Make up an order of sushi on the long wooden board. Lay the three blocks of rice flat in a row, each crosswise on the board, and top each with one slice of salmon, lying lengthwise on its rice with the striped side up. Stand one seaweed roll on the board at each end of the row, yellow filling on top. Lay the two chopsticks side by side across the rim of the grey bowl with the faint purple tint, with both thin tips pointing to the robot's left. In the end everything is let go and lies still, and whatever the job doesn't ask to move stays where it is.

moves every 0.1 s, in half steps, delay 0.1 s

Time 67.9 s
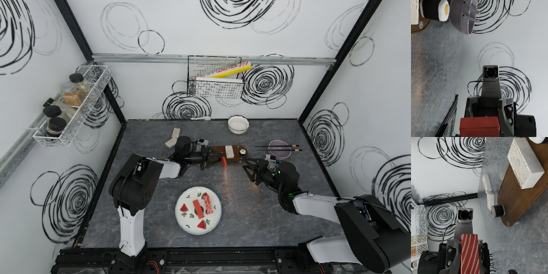C551 R544668352431520570506597478044 L521666360598514511512403520024

R468450481534482512500 L521450511527520483490
R470460479530484511500 L519454510525518484490
R472456480530486511500 L518456506523518486490
R474456480528486512500 L516460506521516486490
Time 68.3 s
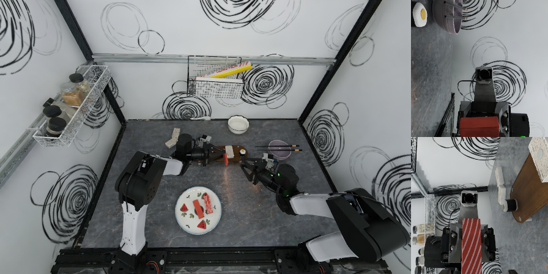C551 R540666351428512568504599486044 L523663363599508507507401512024

R477458481527486510500 L518460506521516486490
R479460481525486510500 L515462502519516487490
R483462482523488509500 L512466497518514489490
R487464483520490507500 L509466494515512492490
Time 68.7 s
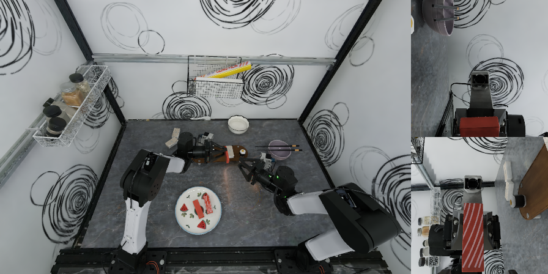C551 R538665351425507566502600492044 L524662365600504504504400508024

R490464484518492506500 L506468492515510492490
R490468486516492504500 L507470494513510495490
R492470485514492505500 L507470494513510495490
R492470485514492505500 L507470494513510495490
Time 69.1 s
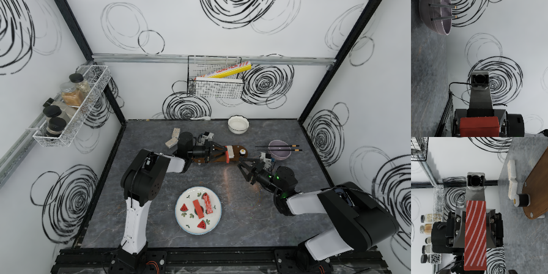C551 R538664350425505565501600494044 L525661365600503503503400507024

R493472487514494505500 L507476494511508495490
R494476491511496503500 L504486493507506496490
R497480495509498502500 L501494496
R500488498
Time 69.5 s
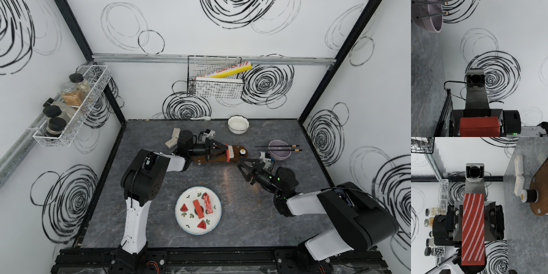C551 R537662349423501563499600498044 L525658364600501500501400502024

R502492500
hold
hold
R502504501
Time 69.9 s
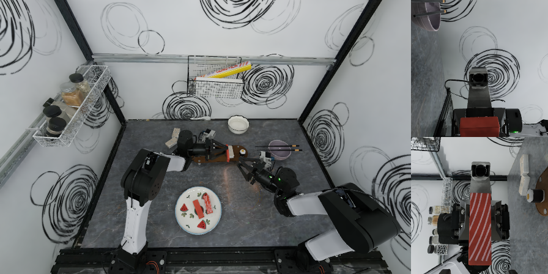C551 R536660349422499563498600500044 L525658364600501499501400501024

R502506501
R500504502
R500504502
R500504502
R500504502
R500504502
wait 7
R482500511
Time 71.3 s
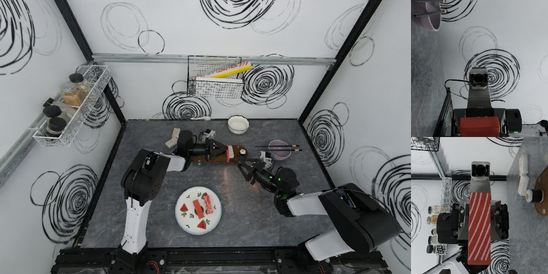C551 R536660348422500563499600500044 L525658364600501499501400502024

R469500518500502502500
R461498526
R473496525
R482488525503506503500
R485488524502506501500
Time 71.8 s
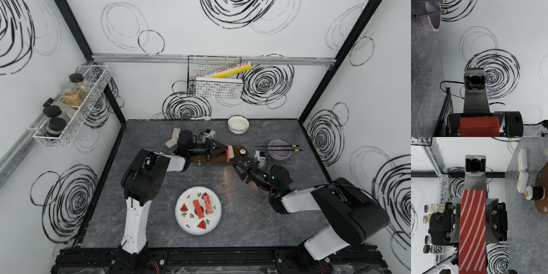C551 R531662350421501562500600499044 L525658364600501499501400502024

R482490525
R483494525
R486498520
R488498519
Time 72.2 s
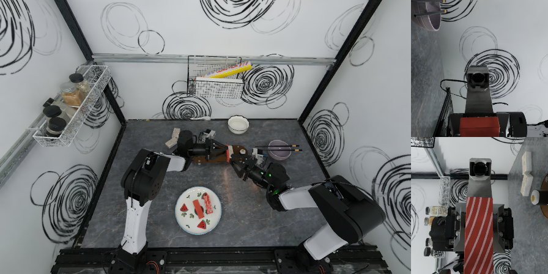C551 R529661353422500562499600499044 L525658364600501499501400502024

R486496520
R484498520
R489498515
R495498512
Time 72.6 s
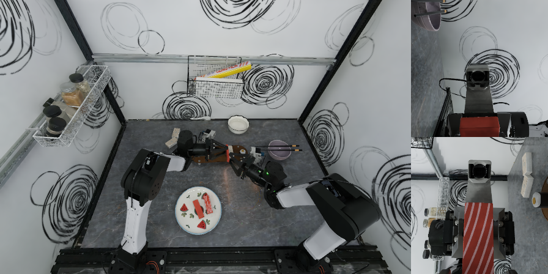C551 R527661354422500562499600499044 L525658364600501499501400502024

R496496509
R496496509
R496494509
R496494509
R498496507
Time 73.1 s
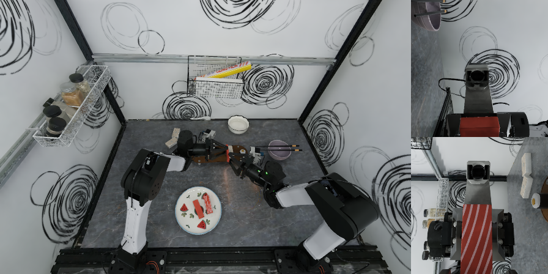C551 R527661355422500563499600499044 L525658364600501499501400502024

R499500504
hold
hold
hold
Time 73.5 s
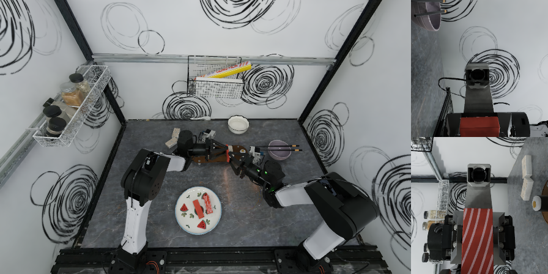C551 R526661356423500564499600499044 L525658364600501499501400502024

hold
R500498500500500502472
R500496500500500502472 L502500500
R500498500500500502485
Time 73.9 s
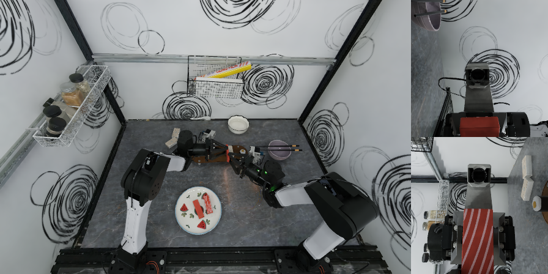C551 R526661356423500564499600499027 L525658364600501499501400502024

R500498498500500502492
R500496500500500502492
R500496500500500502492
L500500500500500500514
L500500500500500500514
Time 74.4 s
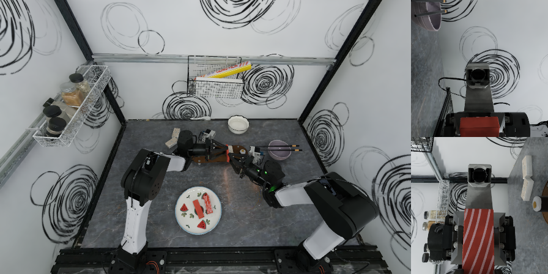C551 R526661356423500564499600499024 L525658364600501499501400502025

L500500500500500500510
hold
R514500488 L485500499
R526500479 L471500499
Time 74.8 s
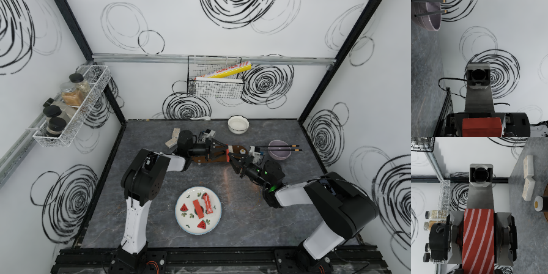C551 R526660356423499564498600500024 L525658364600501499501400502037

R541506473499502496490 L454502499
R550504469500502494490 L436504501
R544500493505508480490 L428508510507488504506
R528510512504512466490 L430508517515478509506
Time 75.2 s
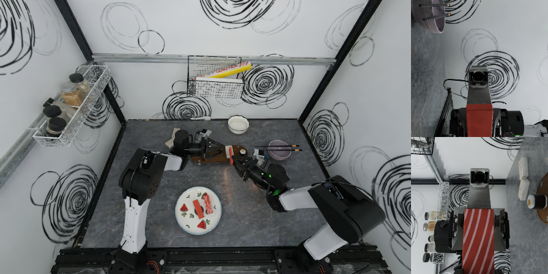C551 R531661353424500566499600499024 L519660366600501501501400503038

R514522523502512452490 L436504524524470513519
R510528533499516447490 L438500532529466516516
R513534536498516441490 L438504540530462521508
R512540532497516439490 L437512545527462524500
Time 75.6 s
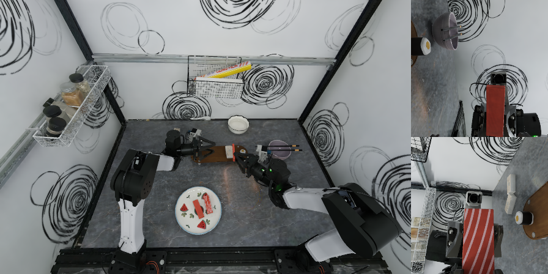C551 R533660357430511570517599502024 L510662370599506514507400496058

R512544530495512437490 L437518545526462529500
R513542528494512435490 L437520545524464531500
R515538525494508435490 L438520542523466534500
R516538523494506435490 L438520542523468535500
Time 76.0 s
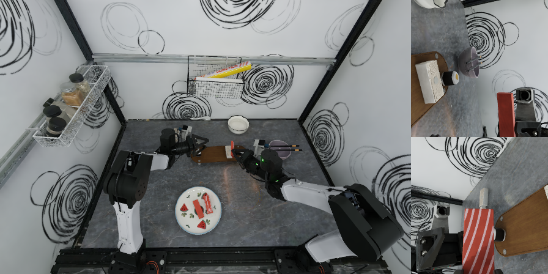C551 R533663363439528574542591501024 L502665378593516533521403488058

R518544522492504434490 L439516544522468538500
R517550520491504432490 L437510546522470540500
R517556518489500433490 L436502551523472542500
R518554516487498433490 L437496553525474543500
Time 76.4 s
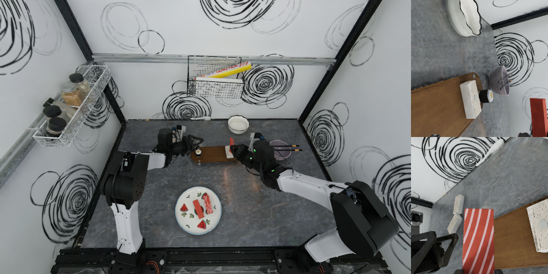C551 R533664369450542576565576500024 L494672384583529547540409486058

R518550516487498433490 L436496551524476546500
R518546514487496433490 L436498549520478547500
R519546512486494435490 L435500547516480549500
R523548509486492435490 L435504547514482550500
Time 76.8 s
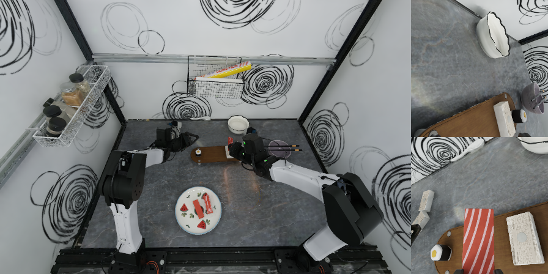C551 R532668374463556574583556499024 L487674392570541558559421484058

R525548508484490434490 L435510545511484551500
R524548504484488434490 L434520543507484552500
R521546503484488436490 L434532541503486553500
R524546498482486436490 L433544539499488554500
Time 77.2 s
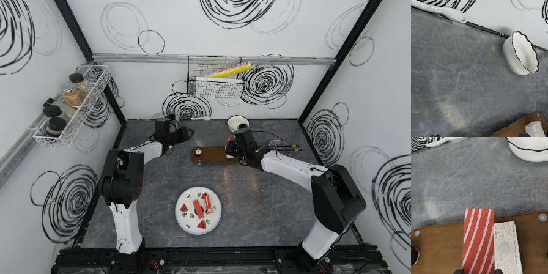C551 R533671378476567570595532502024 L480673400555550567576437484058

R525554500484488444490 L433548535495490555500
R525560500484490452490 L433544535493490555500
R524562498487494466490 L434538535493492555500
R520558497490496476490 L434536533491494554500
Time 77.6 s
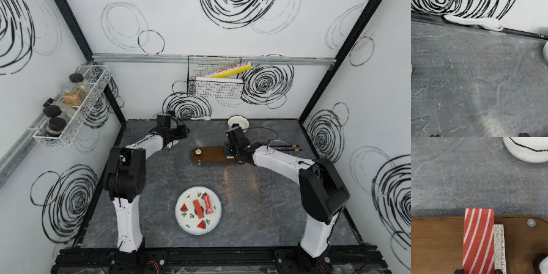C551 R533678380488574566599510506024 L473677408538562569590458488058

R516536496494498485490 L449532517492496541500
R514526497496498491490 L450532513489496538500
R512522499496500493490 L453532510488498536500
R512526497496500493490 L455528517490498533500
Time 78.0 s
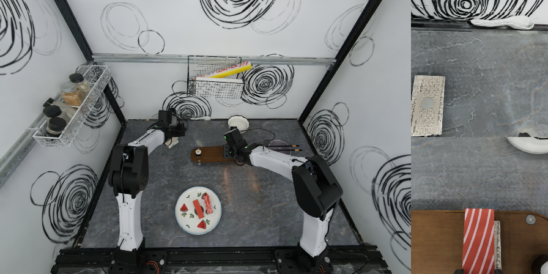C551 R534682381491576565600505508024 L468680412525569568596476489058

R513528495496500493490 L461522508492498527500
R513524495496500493490 L464522503491498523500
R515522494496500493490 L466520502491498521500
R517524492494500493490 L467518508493498520500
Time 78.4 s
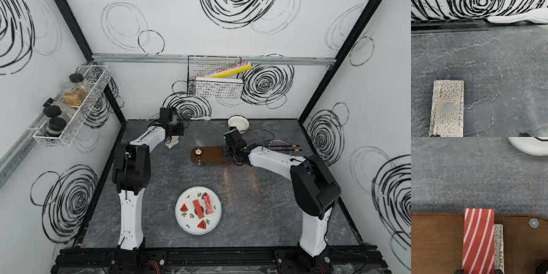C551 R533683381491575565600505508024 L464682415517573566599487490058

R517528492494500491490 L469518508493498520500
R516528490494500491490 L468518506490498519500
R518530489492502492490 L468518506490500519500
R518528489492502492490 L472516503492500516500
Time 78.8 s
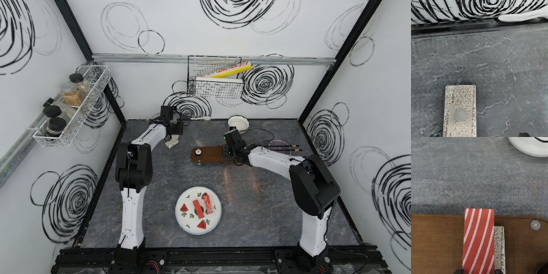C551 R533684382491575566600505508024 L462683417511576565599494490058

R518524489494502491490 L476514496493498512500
R518522489494502493490 L480514493494498508500
R518520489494502493490 L484512496495498505500
R518520489494500493490 L485510498
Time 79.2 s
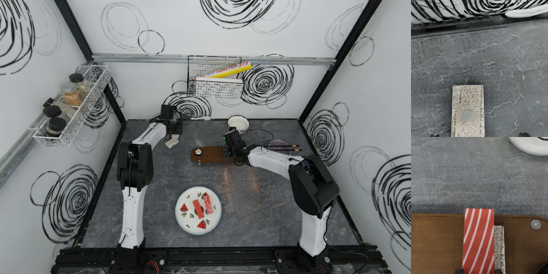C551 R533684382491575565600505508024 L461684417508577563599498490058

R516518490494500493490 L485508498
R512514491495500495490 L487506499
R507508494 L492504500
R505508495 L496502499
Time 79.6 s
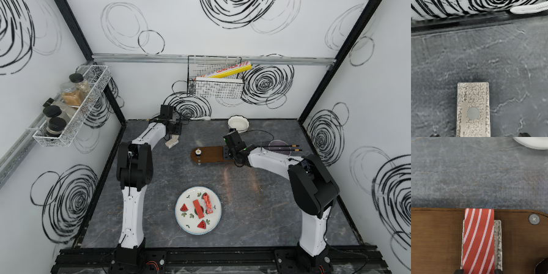C551 R534686381492576564600503508024 L459685417506578562600500490058

R503506497
R503504497
hold
hold
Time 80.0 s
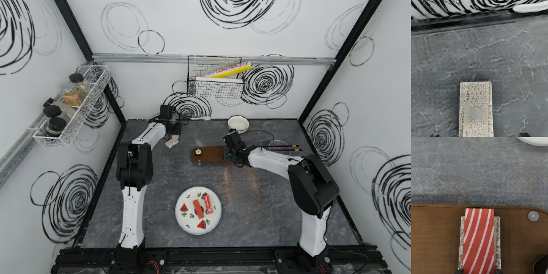C551 R535687380493577563600502508024 L459685417506578562600500490058

hold
hold
hold
R498500500500500500518
R498500500500500500518
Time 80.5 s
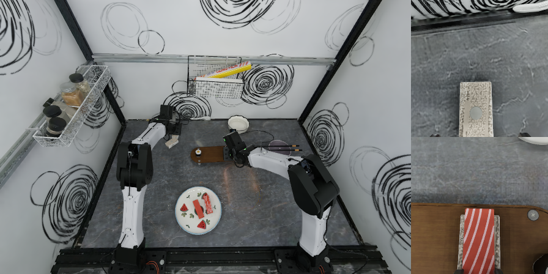C551 R535687380493577563600502508026 L459685417506578562600500490058

R498500500500500500513
hold
R500482498
R500466494
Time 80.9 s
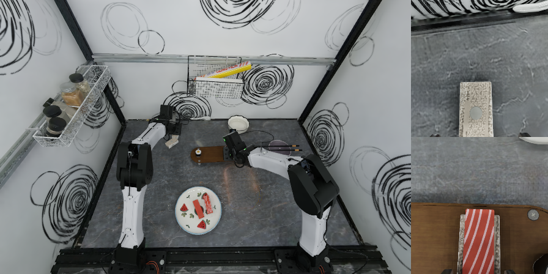C551 R535687380493577563600502508041 L459685417506578562600500490058

R500442490
R497414488
R507388488505500503509
R517372485507500504509
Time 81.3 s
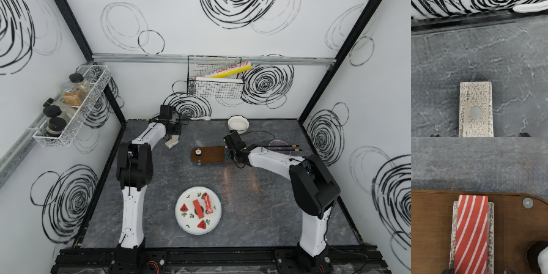C551 R536686377496581559600499508043 L459685417506578562600500490058

R535384477505498505505
R550404469501498504500
R564428466499496502500
R572448459494496501500 L502496501
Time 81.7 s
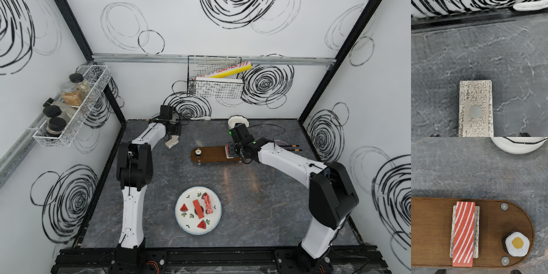C551 R541671375495579561600500508049 L459686417506579562600500490058

R571462455494492501500 L499514502
R567462456495492503500 L495530505
R566460459497490505500 L497544511
R565456461497490505500 L496552517
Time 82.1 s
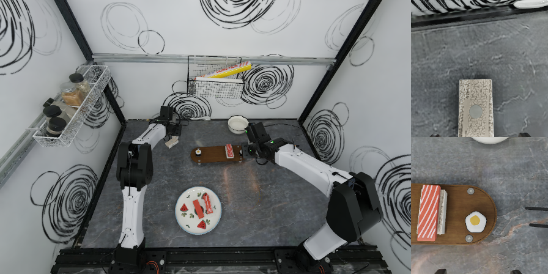C551 R554667369497581558600498508049 L459687417506578562600500491058

R562460460497490505500 L497558521
R562462460497488505500 L497558521
R556468459499488504500 L499544521
R549472463500488506500 L499524523
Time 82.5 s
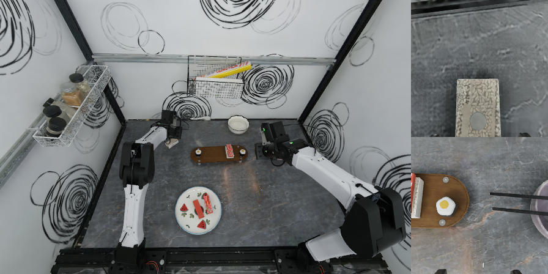C551 R567662365496582557600498509049 L458696418505580560600500491058

R535474469500488506500 L500506525508500500500
R517478477501490506500 L500494525508500500500
R510478481501490506500 L499496523508500500500
R510480481501490506500 L499500519
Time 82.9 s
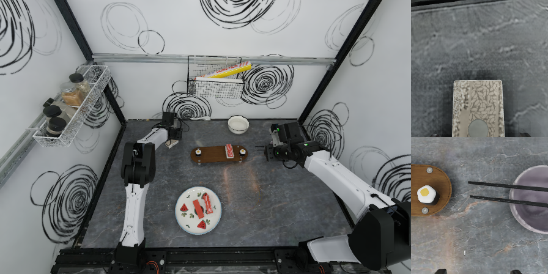C551 R575660361496583556599498510049 L458698419505579561600500491058

R514478482502492508500 L500504518
R512478483504494507500 L500506516
R508478484504494507500 L499506515
R506478484503494505500 L499504515
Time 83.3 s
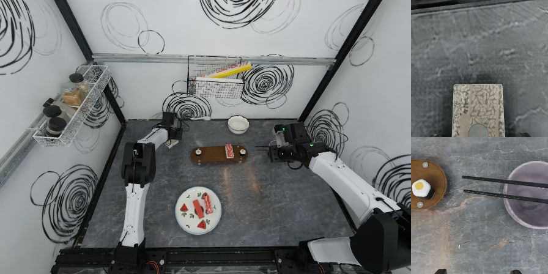C551 R578660360495583555599499512049 L458698420505579561600500491058

R507478486503494505500 L500502516
R507480486503494505500 L500504516
R501480487504494507500 L499504515
R496482491504494507500 L499502515
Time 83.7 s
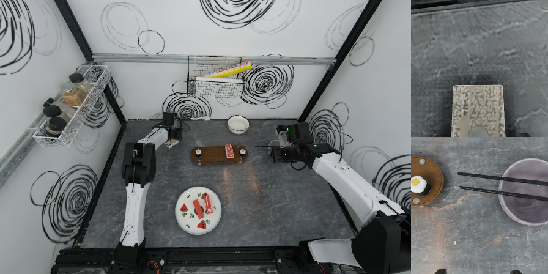C551 R580659359494584554599499512049 L458699420505579561600500491058

R492482492506496507500 L499500515
R492482492506496507500 L499500515
R492482494506496507500 L499502511
R493480496506496507500 L498502507
